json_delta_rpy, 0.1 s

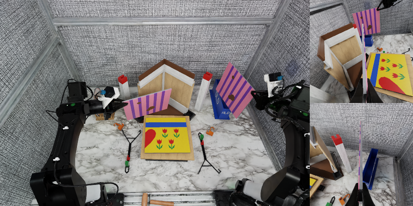R 359 -381 331, 89 26 -37, 26 -96 -5, 6. L 311 188 331, 36 -89 -27, -92 -30 -24, 6. Camera -151 66 873, 65 -1 -76, -2 -100 0

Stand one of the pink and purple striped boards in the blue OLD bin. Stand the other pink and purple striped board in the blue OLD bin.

{"right": {"position": {"x": 13.6, "y": -1.7, "z": 1.5}, "rotation": {"roll": 0.5, "pitch": -0.1, "yaw": -2.4}, "grip": 0.00}, "left": {"position": {"x": 0.1, "y": -13.4, "z": 1.1}, "rotation": {"roll": 0.4, "pitch": -1.0, "yaw": -2.4}, "grip": 0.00}}
